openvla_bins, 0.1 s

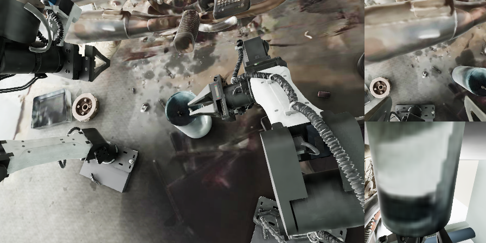R 29 -31 597, -88 27 40, 17 95 -27, 22. L -210 -140 543, 42 -20 89, 89 26 -36, 94. Camera 712, -30 -26 -92

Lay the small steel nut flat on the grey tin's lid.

129 127 125 129 128 128 60 128 128 128 128 128 128 255
